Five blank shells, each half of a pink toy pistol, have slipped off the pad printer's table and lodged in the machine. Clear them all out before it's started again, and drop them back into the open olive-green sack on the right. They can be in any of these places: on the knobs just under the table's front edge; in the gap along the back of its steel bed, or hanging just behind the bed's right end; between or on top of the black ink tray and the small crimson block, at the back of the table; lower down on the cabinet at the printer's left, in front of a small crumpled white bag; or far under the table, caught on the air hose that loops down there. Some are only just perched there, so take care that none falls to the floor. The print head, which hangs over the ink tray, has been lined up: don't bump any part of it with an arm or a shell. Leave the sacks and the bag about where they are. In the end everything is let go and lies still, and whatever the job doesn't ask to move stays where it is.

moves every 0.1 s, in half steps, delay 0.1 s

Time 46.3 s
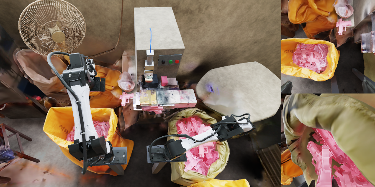C557 R630765348446574541558567454019 L440655359496588547600505500092

hold
R502496501
R502496501
R504496501
R506496502
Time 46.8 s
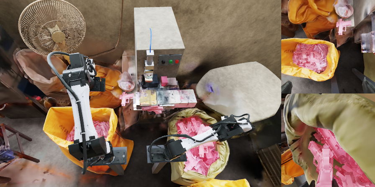C557 R629765348445573541557568454019 L440655359496588547600505500092

R506494502
R506494502
R506494502
R506494502501500498525
R506494502501500498525
R506496502501500498518
R506496502
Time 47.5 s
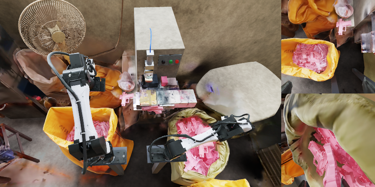C557 R629765348445573541557568454042 L440655359496588547600505500092

R506496502
R504496501
hold
hold
hold
